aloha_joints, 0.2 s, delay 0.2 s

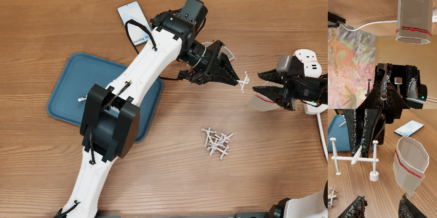R joints -21 96 63 -47 -64 -81, 342 -214 171, 39 81 -44, 91 -42 3, 28. L joints -32 137 126 -65 65 -106, 346 -141 183, -39 -83 -41, 91 -41 -3, 4. Camera 30 40 900, 32 -1 -95, -3 -100 0
[-0.552, 2.399, 2.191, -1.129, 1.133, -1.859, 0.05, -0.359, 1.683, 1.101, -0.818, -1.114, -1.416, 0.33]

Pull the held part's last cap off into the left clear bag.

[-0.552, 2.399, 2.191, -1.129, 1.133, -1.859, 0.00, -0.298, 1.639, 1.039, -0.682, -1.132, -1.236, 0.33]
